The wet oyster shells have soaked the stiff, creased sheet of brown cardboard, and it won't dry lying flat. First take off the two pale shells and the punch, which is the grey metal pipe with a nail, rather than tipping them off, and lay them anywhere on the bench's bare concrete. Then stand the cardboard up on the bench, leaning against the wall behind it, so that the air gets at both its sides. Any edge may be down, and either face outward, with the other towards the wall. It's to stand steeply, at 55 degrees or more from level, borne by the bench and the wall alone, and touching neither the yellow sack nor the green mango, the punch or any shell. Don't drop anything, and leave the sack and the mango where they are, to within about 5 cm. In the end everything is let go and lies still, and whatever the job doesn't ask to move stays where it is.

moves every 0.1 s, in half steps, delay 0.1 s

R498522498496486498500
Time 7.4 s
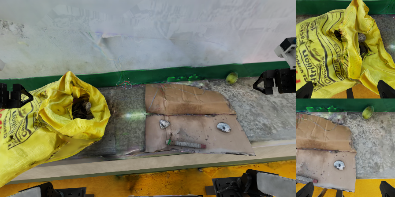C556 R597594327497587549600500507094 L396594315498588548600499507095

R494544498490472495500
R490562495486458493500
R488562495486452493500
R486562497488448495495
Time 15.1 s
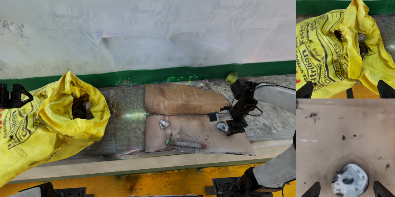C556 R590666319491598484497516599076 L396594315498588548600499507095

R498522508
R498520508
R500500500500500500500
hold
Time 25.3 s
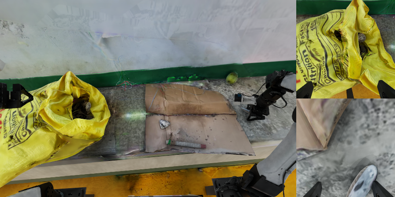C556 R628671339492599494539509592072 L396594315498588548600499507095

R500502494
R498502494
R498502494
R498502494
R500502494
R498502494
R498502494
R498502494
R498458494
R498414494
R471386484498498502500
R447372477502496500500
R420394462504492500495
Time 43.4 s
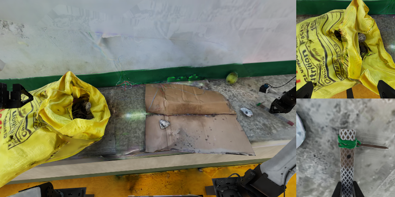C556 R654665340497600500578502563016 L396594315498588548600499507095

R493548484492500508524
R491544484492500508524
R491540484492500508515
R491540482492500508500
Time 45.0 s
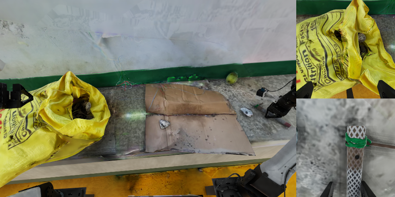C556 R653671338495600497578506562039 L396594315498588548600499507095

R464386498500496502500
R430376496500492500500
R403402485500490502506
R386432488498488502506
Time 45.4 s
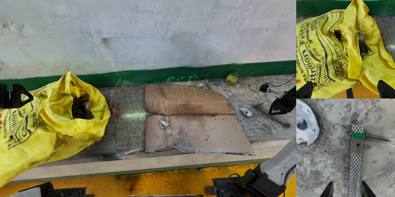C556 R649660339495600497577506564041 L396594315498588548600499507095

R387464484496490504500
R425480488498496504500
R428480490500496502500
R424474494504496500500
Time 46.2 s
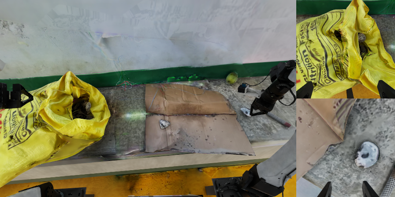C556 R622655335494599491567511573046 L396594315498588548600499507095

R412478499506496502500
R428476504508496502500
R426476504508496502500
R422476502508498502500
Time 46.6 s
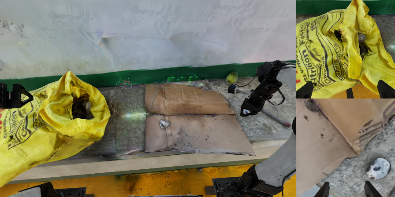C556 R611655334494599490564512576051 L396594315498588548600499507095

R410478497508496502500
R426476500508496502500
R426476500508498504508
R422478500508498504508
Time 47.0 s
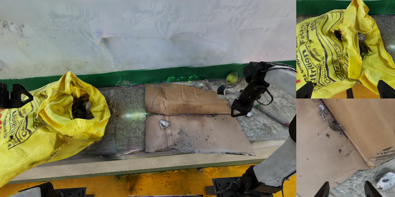C556 R599654334495599489560512580053 L396594315498588548600499507095

R408480497506496504500
R424480498506496504500
R424478498506498504500
R422478496506500504500
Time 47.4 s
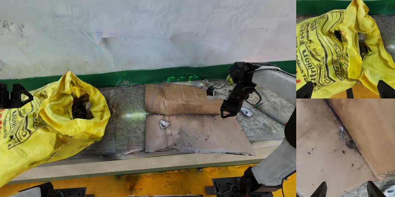C556 R588654333495599489555512582058 L396594315498588548600499507095

R408478495506498504500
R424478496506498506500
R424476496506498506507
R422476498506498506507
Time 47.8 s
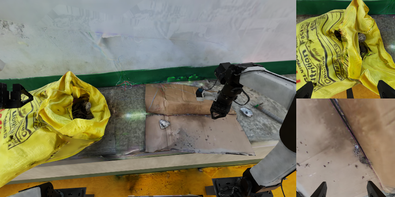C556 R576654332496599488552512585060 L396594315498588548600499507095

R410476499506496506500
R422476502506496506500
R422478504504498508500
R420484500502500506500
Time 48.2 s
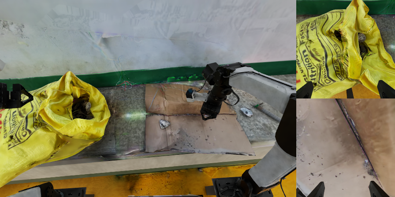C556 R565653331495599490547511588065 L396594315498588548600499507095

R408486497500498506500
R422488494500496506500
R422486494498498506507
R420486494498498504507
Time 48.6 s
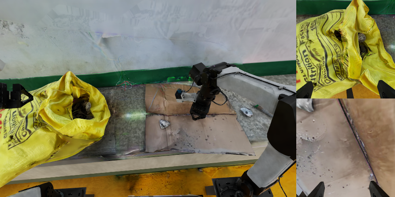C556 R553653331495599490543511590066 L396594315498588548600499507095

R406484493498496504500
R424486490498496504500
R427486486498496506500
R425486488496498504500
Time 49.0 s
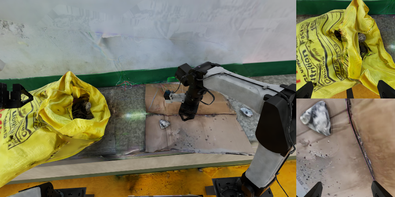C556 R541652331495599490539511592071 L396594315498588548600499507095

R414486492496496504500
R422486490498496504500
R435488485496496504508
R449486485496500504507
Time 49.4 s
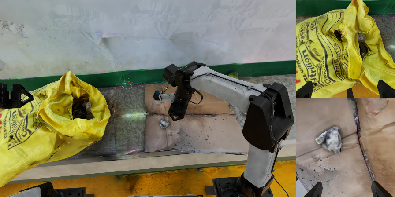C556 R530652330495599490535512593073 L396594315498588548600499507095

R450486489496500504500
R453488488
R459488486496498504500
R465488488
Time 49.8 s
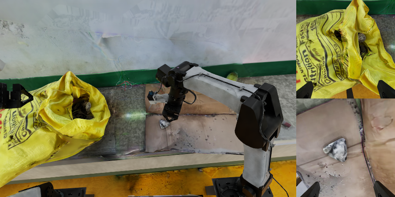C556 R524652330494599489534512593078 L396594315498588548600499507095

R469488488
R468488490
R469488488498498504500
R469488488
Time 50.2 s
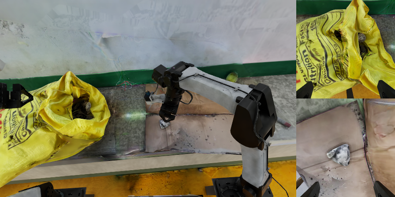C556 R521652330494599489533512594078 L396594315498588548600499507095

R475488489
R480490491
R484490491
R484490493
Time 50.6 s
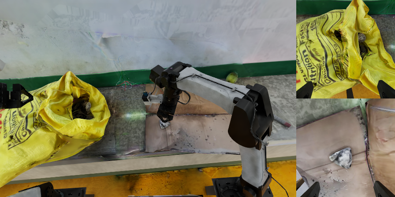C556 R519652329494599489532513594078 L396594315498588548600499507095

R484490493
R484490493
R486490491
R486488491
R486488491
R486488491
R486488491
R486488491
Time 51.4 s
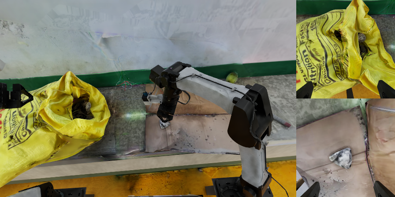C556 R519652329494599488532513594078 L396594315498588548600499507095

R486490493
R490494495
R496498498
hold
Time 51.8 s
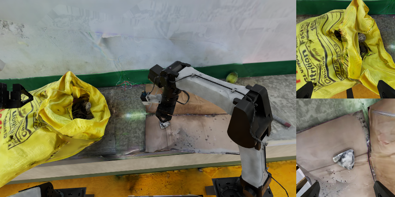C556 R518650329493599488532514594078 L396594315498588548600499507095

hold
R502530492
R503558484
R503558484
R499558488504500504500
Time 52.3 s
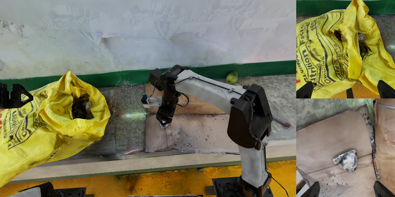C556 R519656326495599485533516593078 L396594315498588548600499507095

R490558497509500510500
R490558497510500509500
R486544503510500509500
R479524513511500511500
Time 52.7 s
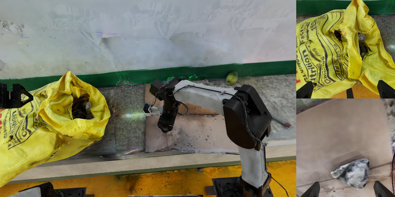C556 R520667323496599484533517593078 L396594315498588548600499507095

R483520511510500509500
R492516506506500504495
R496510502504500504495
R498508502502500502492
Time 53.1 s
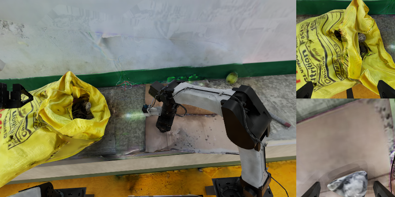C556 R518669324493599487532514594075 L396594315498588548600499507095

R500508500502500502492
R500506500502500502492
R500506498502500500492
R500506498500500500492
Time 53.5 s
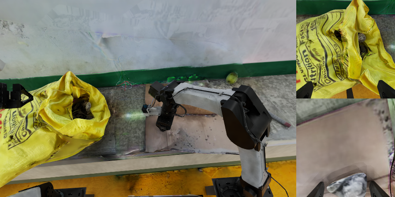C556 R518669324492599488532514594064 L396594315498588548600499507095

R502506498500500500492
R502506498500500500492
R502506498500500500492
R502506498500500500492
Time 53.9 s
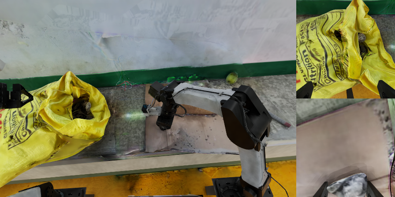C556 R518669324492599488532514594052 L396594315498588548600499507095

R502506498500500500492
R502506498500500500492
R502506498500500500495
R502506498500500500495
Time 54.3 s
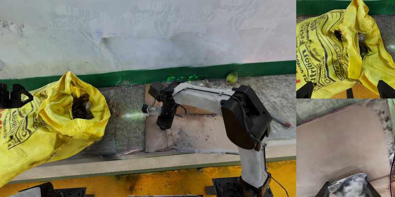C556 R518669324492599488532514594049 L396594315498588548600499507095

R502478498500500500506
R502450500
R502424500
R500398500
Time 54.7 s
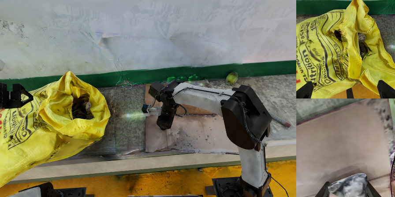C556 R518668324493599487532515594049 L396594315498588548600499507095

R500412502
R502432500
R504454496
R502464498
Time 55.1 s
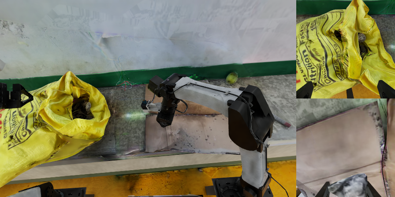C556 R518661324493599487532515593049 L396594315498588548600499507095

R498464504504500504500
R498464506506500504500
R496464506506500504500
R496466506506500506500
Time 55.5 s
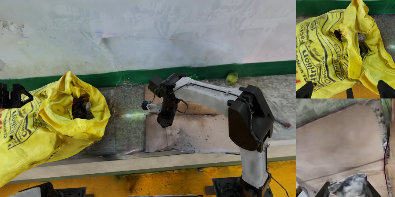C556 R519661324494599485532516593049 L396594315498588548600499507095

R496466506506500506500
R496466506506500506500
R496466506506500506500
R496466506506500504500
R496468506506500504500
R498476506
R498484504
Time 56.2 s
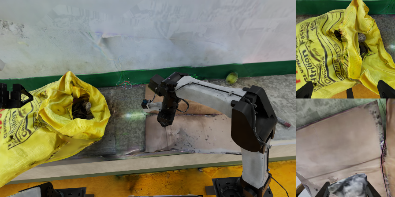C556 R518658324493599487532515594049 L396594315498588548600499507095

R500486504
R498486504
R498486504
R498486504
R498486504
R498486504
R498486504
R498486504
R498488504
R498490504
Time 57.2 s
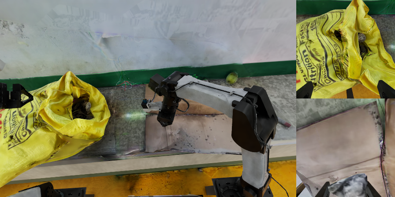C556 R518657324493599487532515594049 L396594315498588548600499507095

R500494502
hold
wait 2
R529500512502506500500
R557502523502512498500
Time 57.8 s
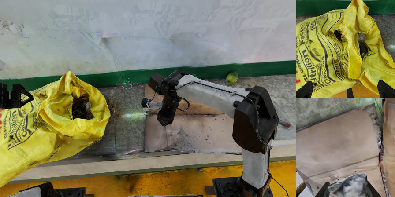C556 R518656324492599488532514594049 L396594315498588548600499507095

R581504530502516498500
R571510530502514496500
R571514530502512496500
R573516530502510496500
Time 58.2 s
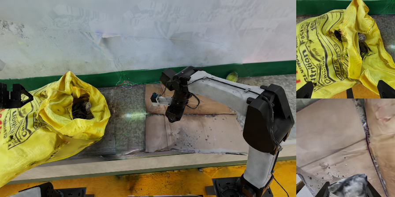C556 R528654328491599489541514590049 L396594315498588548600499507095

R585518530502512496500
R571514528502510496500
R573514530502510494500
R575514528502510494500
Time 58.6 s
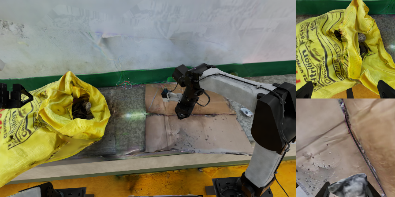C556 R539655332491599490549514586049 L396594315498588548600499507095

R587518528502512494500
R575516524502510494500
R575514526502508494500
R575514526502508494500
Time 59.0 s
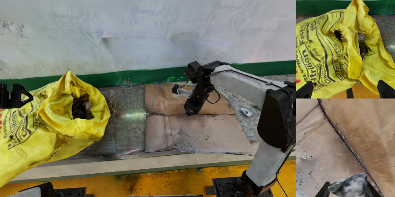C556 R550655337491599491556513582049 L396594315498588548600499507095

R585516528502510494500
R573516522502508494500
R575516522500510494500
R577516522500508494500
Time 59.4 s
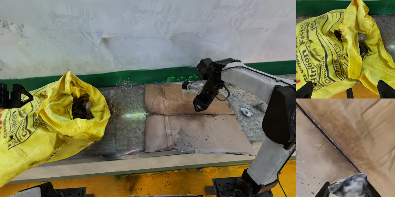C556 R561655341491599493563511577049 L396594315498588548600499507095

R587516526500512494500
R575516522500508494500
R575516524500508494500
R575516528500508494500
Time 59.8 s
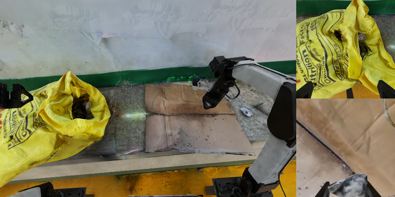C556 R573655344492599494569510571049 L396594315498588548600499507095

R584518534500512494500
R573522528496510494500
R575530522492510494500
R575534518490508493500
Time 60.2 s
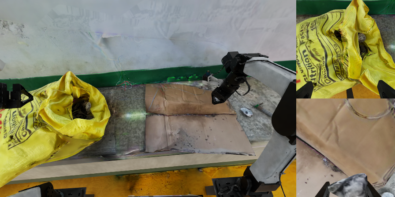C556 R584653350492600499575507566049 L396594315498588548600499507095

R585532520490512493500
R573532516492510494500
R575532516490510493500
R575532516490510495500
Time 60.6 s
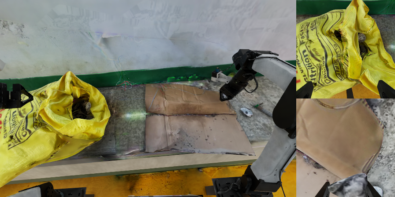C556 R595654354493600500580505560049 L396594315498588548600499507095

R585532522490512495500
R571534512490510495500
R574536510490510495500
R576540510488512497500
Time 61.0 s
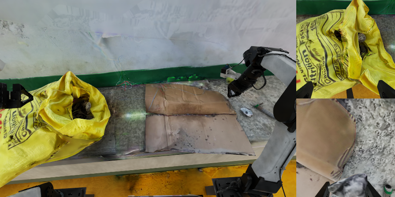C556 R606654359495600502585504553049 L396594315498588548600499507095

R585542518490514497500
R571542512490512497500
R560562503488508497500
R546576498486504497500
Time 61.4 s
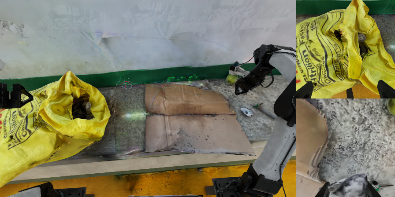C556 R618655363496600503589503545049 L396594315498588548600499507095

R538582502488502499500
R528584501490500497500
R524576501494498498500
R518570501
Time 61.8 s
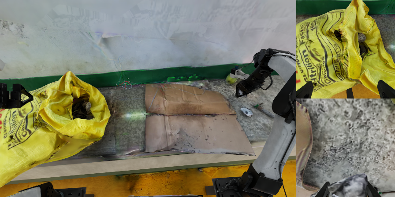C556 R621662364496600500590504544049 L396594315498588548600499507095

R512572495494498498500
R511574489490498499500
R511572487490498499500
R511570487490498499500
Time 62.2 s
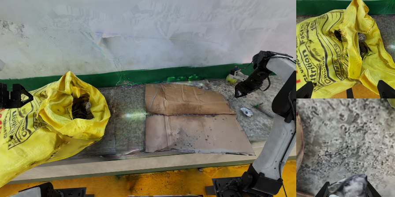C556 R621665365496600502590503544049 L396594315498588548600499507095

R511568487490498499500
R511568487490498499500
R511566485490498499500
R509560482490498499524
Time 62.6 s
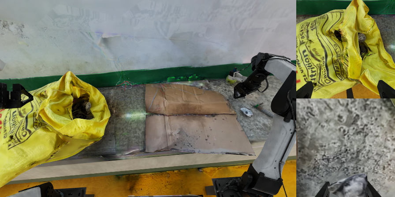C556 R622668366496600502590502544049 L396594315498588548600499507095

R509554482490498499524
R511550485490500499514
R509550482490500499500
R509550482490500499500
